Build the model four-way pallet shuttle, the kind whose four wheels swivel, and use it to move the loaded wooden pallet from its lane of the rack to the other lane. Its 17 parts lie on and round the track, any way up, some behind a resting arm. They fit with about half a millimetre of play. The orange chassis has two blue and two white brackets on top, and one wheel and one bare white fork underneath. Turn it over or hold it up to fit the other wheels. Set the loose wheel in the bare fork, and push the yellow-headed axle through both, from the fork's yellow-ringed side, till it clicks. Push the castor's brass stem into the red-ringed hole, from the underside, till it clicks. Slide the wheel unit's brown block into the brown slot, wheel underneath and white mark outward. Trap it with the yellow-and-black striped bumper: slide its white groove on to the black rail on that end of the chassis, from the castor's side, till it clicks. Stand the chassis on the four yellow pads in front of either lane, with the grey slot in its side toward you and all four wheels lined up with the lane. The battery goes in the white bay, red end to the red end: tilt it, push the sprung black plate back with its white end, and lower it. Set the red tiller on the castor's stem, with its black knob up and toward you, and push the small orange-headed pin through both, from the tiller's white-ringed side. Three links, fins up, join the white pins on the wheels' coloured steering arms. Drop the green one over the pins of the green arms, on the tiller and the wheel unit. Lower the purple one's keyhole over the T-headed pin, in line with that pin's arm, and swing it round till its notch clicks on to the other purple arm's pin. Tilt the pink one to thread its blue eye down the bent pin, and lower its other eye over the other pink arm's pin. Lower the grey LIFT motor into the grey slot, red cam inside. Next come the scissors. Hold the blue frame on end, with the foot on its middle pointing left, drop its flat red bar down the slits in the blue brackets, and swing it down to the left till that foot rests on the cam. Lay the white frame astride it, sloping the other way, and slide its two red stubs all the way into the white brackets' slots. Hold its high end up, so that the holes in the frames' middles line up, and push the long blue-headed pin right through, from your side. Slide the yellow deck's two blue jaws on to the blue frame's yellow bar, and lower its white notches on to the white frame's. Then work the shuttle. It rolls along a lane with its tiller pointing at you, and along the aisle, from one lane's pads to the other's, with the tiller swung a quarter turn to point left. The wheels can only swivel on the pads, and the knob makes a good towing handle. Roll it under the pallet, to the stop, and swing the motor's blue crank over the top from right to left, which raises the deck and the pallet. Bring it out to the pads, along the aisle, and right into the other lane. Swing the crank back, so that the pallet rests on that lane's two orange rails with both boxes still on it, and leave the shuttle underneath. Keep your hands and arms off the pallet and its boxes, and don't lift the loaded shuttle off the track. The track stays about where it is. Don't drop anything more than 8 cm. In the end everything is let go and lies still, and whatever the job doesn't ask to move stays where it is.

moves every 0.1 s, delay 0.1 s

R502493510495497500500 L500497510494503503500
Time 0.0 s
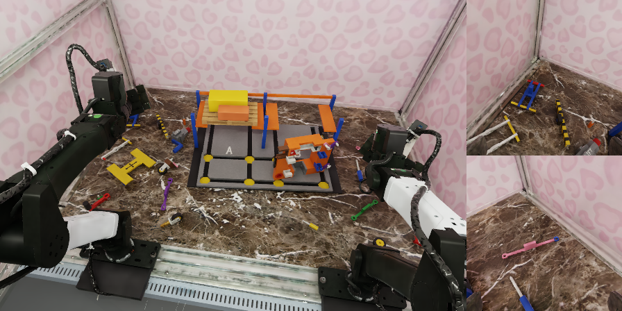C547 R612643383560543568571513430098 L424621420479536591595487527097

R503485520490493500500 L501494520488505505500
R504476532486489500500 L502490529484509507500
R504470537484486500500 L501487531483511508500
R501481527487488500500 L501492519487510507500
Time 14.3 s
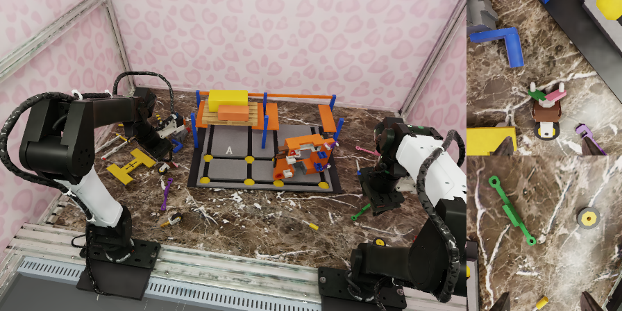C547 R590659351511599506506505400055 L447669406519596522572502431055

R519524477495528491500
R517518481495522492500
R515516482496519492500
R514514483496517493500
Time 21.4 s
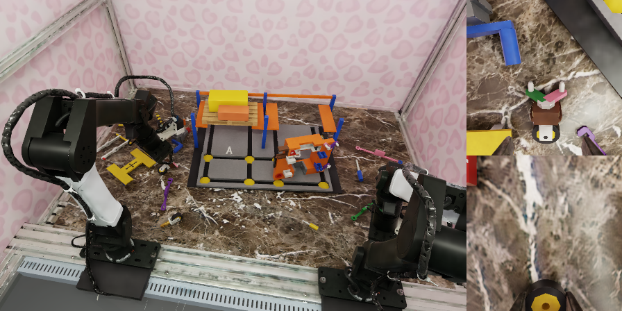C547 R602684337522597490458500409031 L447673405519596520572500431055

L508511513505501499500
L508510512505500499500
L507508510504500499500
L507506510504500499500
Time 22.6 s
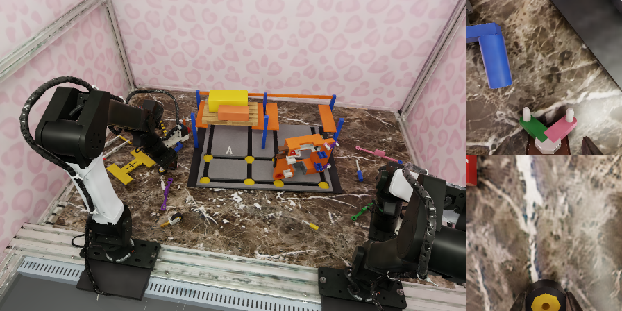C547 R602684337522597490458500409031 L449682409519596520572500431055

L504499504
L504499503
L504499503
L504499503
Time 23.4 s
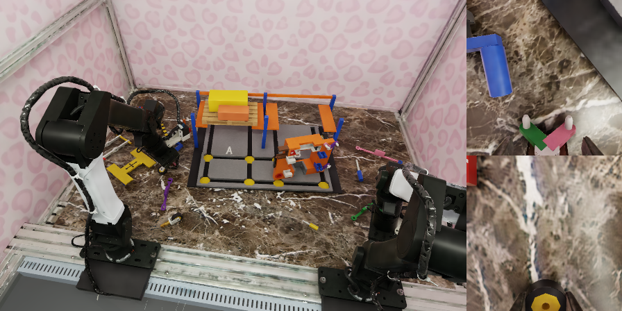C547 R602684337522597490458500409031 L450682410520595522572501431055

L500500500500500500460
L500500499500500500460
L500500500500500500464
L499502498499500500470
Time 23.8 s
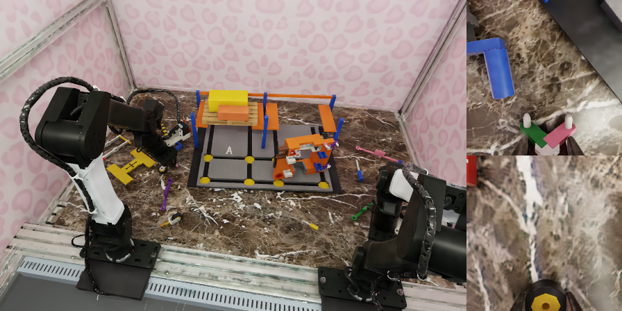C547 R602684337522597490458500409031 L450682410520595523572501431032

L499502498499500500470
L499502498499500500470
L499502498
L499502498
L500502498
L500502498
L500502498
L500502498
L500502498
L500502498
R499488501 L500502498
R499476501 L500502498
R498467510502495500490 L500502498
R497463518503491499490 L500502498
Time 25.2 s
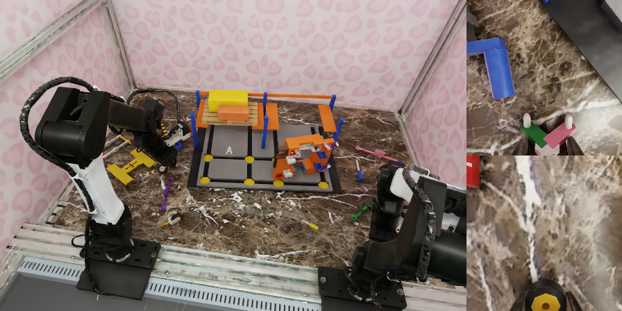C547 R602682337523597490458501409031 L450682410520595523572501431032

R494467523503487499490 L500502498
R491470524503485499490 L500502498
R490470526504485499490 L500502498
R489469527505484499490 L500502498
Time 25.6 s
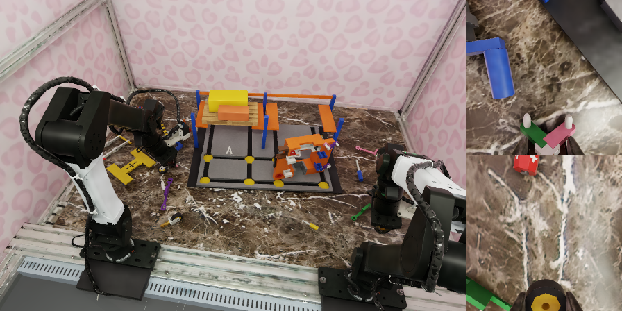C547 R600672345525597498470506405031 L450682410520595523572501431032

R488468527506484499490 L500502498
R486468527506484499490 L500502498
R484468525506484499490 L500502498
R483467525507484499490 L500502498
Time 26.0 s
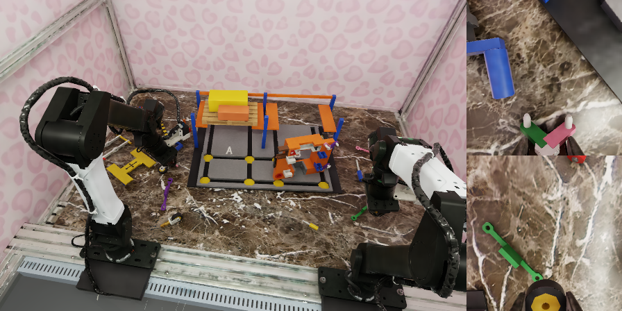C547 R596664353526596508487511402031 L450682410520595523572501431032

R481467523507484499490 L500502498
R480466522507484500490 L500502498
R479465521507484500490 L500502498
R479464520507484500490 L501502498
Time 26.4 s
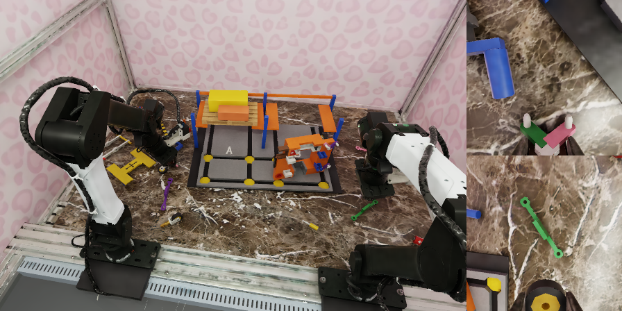C547 R590655360525595518504517402031 L450682410520595523572501431032

R477464518507483500490 L501502498
R475464517507483500490 L500502498
R474464515508483500490 L500502498
R474464513508484501490 L500502498
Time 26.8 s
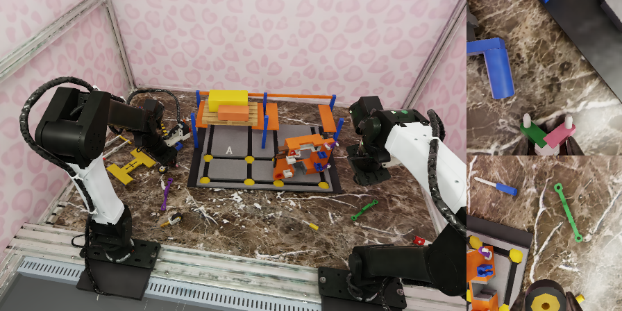C547 R583646365521594528521524405031 L450682410520595523572501431032

R474464511508484501490 L500502498
R474463510508484501490 L500502498
R472462508508483501490 L500502498
R472462506508483501490 L500502498
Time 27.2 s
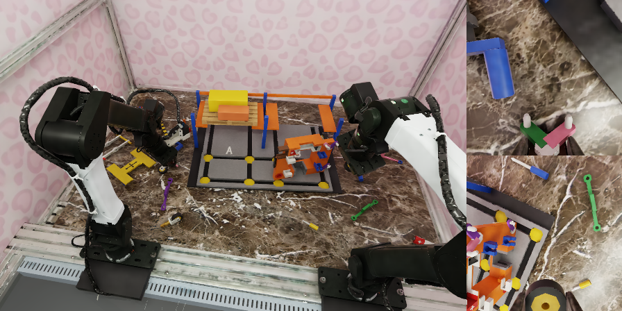C547 R575636368516591537536530412031 L450682410520595523572501431032

R470469509507483501490 L500502498
R469475513505484501490 L500502498
R467486518502485500490 L500502498
R465493522500486499490 L500502498
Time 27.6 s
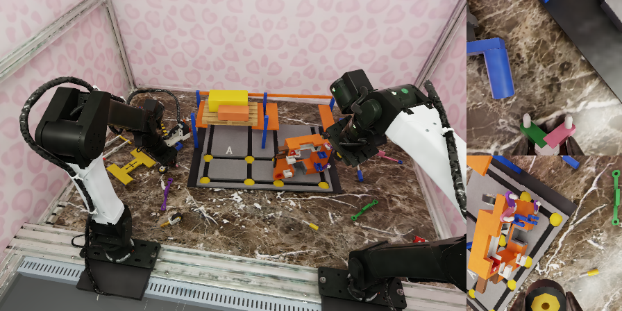C547 R566629370509590543551533420031 L450682410520595523572501431032

R465497522499487499490 L500502498
R469496521501489500490 L500501498
R473494519503490501490 L500502498
R481491515504493502490 L500502498
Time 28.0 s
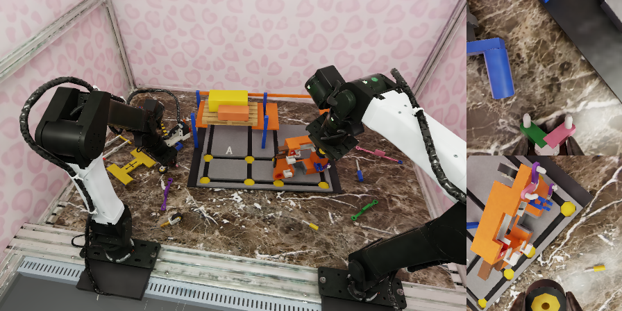C547 R557632375508592538562526425031 L450682410520595523572501431032

R481490514505494502490 L500502498
R481490514505495503490 L500502498
R481491514505495503490 L500501498
R483491515505496503490 L500502498
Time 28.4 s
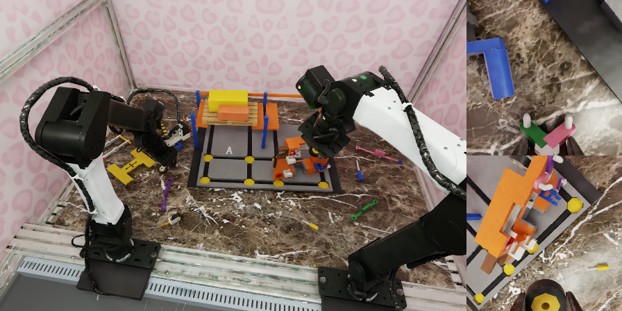C547 R554633376507593537566524428031 L450682410520595523572501431032

R483491514505496503490 L500502498
R483490514505495503490 L500501498
R483491514505495503490 L500502498
R485490513505496503490 L501502498
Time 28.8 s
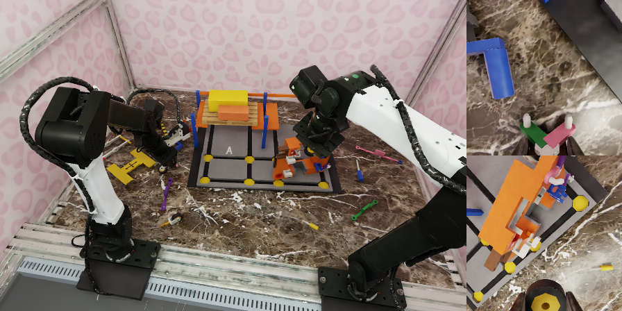C547 R551633377506593536568523430031 L450682410520595523572501431032

R487490511505497503490 L501502498
R488489510505498503490 L500501498
R490489510506498504490 L500502498
R491489510506499504490 L500502498
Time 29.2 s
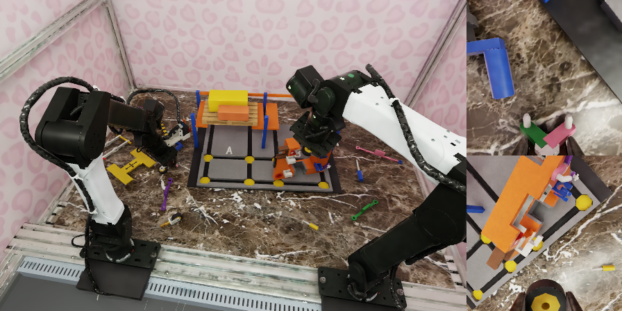C547 R550634378506593536569522431031 L450682410520595523572501431032

R492489509505499504490 L500502498
R492489509505499503490 L500502498
R493490508505499503490 L500502498
R494493506503499502490 L500501498
